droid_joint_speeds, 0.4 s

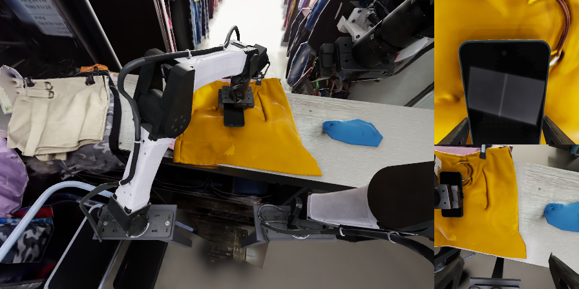R joints -13 78 98 -84 -7 -12, 277 -271 299, 46 2 -89, 2 -100 -1, 92. L joints -40 131 116 -64 -11 -39, 401 -61 76, 29 3 -96, 2 -100 -2, 78. Camera -79 0 552, 55 0 -84, 1 -100 0

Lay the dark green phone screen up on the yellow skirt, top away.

[0.00, 0.00, 0.00, 0.00, 0.00, 0.00, 0.00, 0.00, 0.00, 0.00, 0.00, 0.00, 0.00, 0.60]
